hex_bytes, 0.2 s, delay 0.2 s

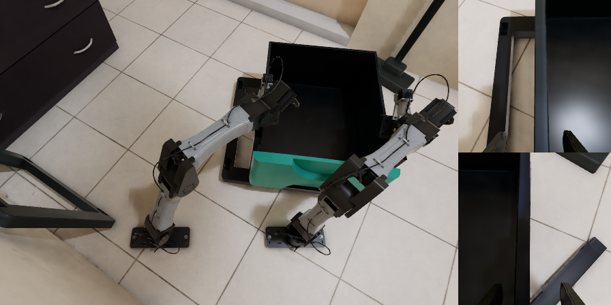R 507 760 496, 10 74 67, 99 -2 -13, 49. L 108 761 554, 8 75 66, 99 1 -13, 50. Camera 994, 0 89 46, 100 0 0

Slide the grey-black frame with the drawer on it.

81181A7ED8008008007498087FB7E7800800800750
